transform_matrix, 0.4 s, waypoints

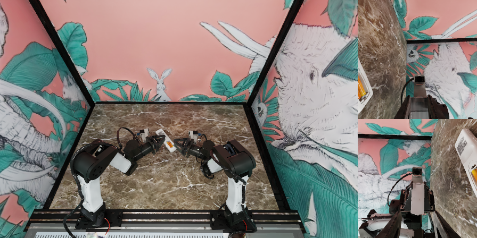R 335 -39 124, 40 92 1, 1 1 -100, 44. L 367 28 123, 63 -78 -2, 1 -2 100, 24. Camera -119 -57 880, 63 0 -77, 1 -100 0
right matrix: 0.916 0.010 0.401 0.335 -0.401 0.010 0.916 -0.039 0.005 -1.000 0.013 0.124; gripper: 0.044
left matrix: 0.778 0.010 0.628 0.367 0.628 -0.023 -0.778 0.028 0.006 1.000 -0.024 0.123; gripper: 0.024

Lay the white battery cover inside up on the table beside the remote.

right matrix: 0.926 -0.003 0.378 0.331 -0.378 0.005 0.926 -0.039 -0.005 -1.000 0.003 0.123; gripper: 0.045
left matrix: 0.776 0.013 0.631 0.367 0.631 -0.020 -0.776 0.030 0.003 1.000 -0.023 0.123; gripper: 0.019
